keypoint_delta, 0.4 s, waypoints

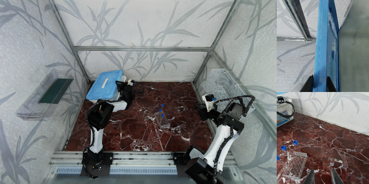R 364 587 380, -40 41 82, 89 -3 46, 25. L -170 645 635, -67 -3 75, -4 100 1, 20. Camera 884, 0 77 64, 100 0 0

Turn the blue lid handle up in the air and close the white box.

R499502499492498496500501501 L510518497501500500499509501
